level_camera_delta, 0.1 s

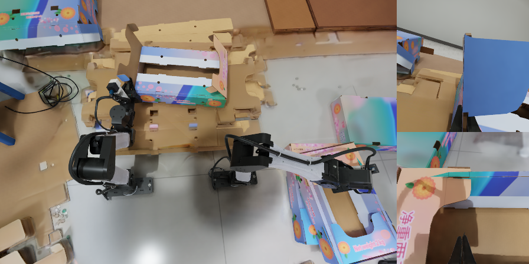R 557 818 150, 68 71 19, 23 4 -97, 0. L -261 789 529, 1 -14 99, 95 -30 -6, 3. Camera 1017, 3 93 36, 100 -3 0

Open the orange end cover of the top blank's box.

R512508512499503498500 L500500500500500500497
